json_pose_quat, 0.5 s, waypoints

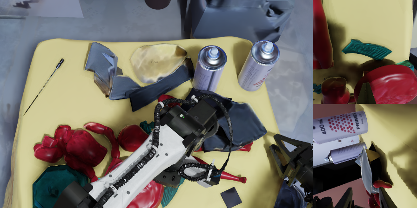R 361 -274 65, 76 59 -27, -33 -2 -95, 41. L 280 -5 73, -13 10 -99, -95 26 16, 0. Camera 107 8 953, 36 1 -93, 3 -100 0
{"right": {"position": [0.361, -0.274, 0.065], "rotation": [0.563, -0.680, 0.418, -0.215], "gripper": 0.041}, "left": {"position": [0.280, -0.005, 0.073], "rotation": [0.023, 0.603, -0.793, -0.081], "gripper": 0.000}}

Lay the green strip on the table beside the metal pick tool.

{"right": {"position": [0.361, -0.274, 0.060], "rotation": [0.559, -0.679, 0.426, -0.214], "gripper": 0.040}, "left": {"position": [0.309, -0.028, 0.070], "rotation": [0.002, 0.609, -0.793, -0.004]}}
